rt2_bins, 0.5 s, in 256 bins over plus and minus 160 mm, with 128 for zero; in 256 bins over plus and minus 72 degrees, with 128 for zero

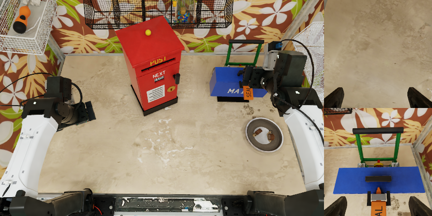R 430 -314 277, 80 -2 -60, -4 -100 -2, 85. L 297 334 176, 32 11 -94, 34 -94 1, 92. Camera -5 10 855, 45 2 -89, 1 -100 -2

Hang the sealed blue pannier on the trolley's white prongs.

0 129 128 127 128 128 128 22 128 128 128 128 128 128 0
